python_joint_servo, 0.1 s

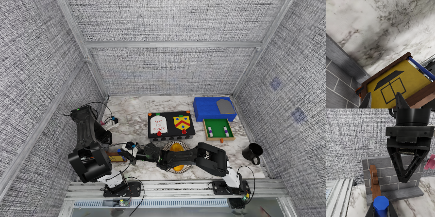R joints 75 125 77 46 -6 2, 143 298 195, 16 99 -3, 99 -16 0, 15. L joints 27 89 81 -92 7 59, 209 384 183, -8 -19 -98, -53 -82 21, 31. Camera -133 81 889, 63 -1 -77, -1 -100 0
right.servo_j([1.308, 2.180, 1.350, 0.807, -0.105, 0.030])
right.gripper.move(0.015)
left.servo_j([0.465, 1.560, 1.420, -1.608, 0.122, 1.038])
left.gripper.move(0.031)

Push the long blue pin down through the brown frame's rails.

right.servo_j([1.308, 2.175, 1.352, 0.814, -0.105, 0.036])
right.gripper.move(0.000)
left.gripper.move(0.030)
